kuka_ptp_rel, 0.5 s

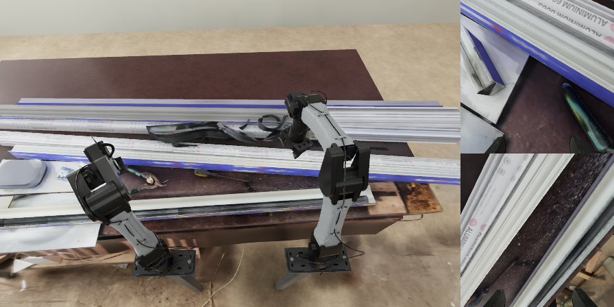R joints 8 110 99 -78 0 68, 360 -207 220, 0 0 -100, -86 -51 0, 56. L joints 35 106 56 -1 -1 7, 364 520 120, 50 37 -78, 50 -86 -9, 54. Camera -155 20 974, 56 1 -83, -2 -100 -2

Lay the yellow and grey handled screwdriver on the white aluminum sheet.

L: PTP_REL {A1 -12.25, A2 -5.20, A3 0.04, A4 -16.54, A5 7.02, A6 26.15}
L: GRIP(54.1)
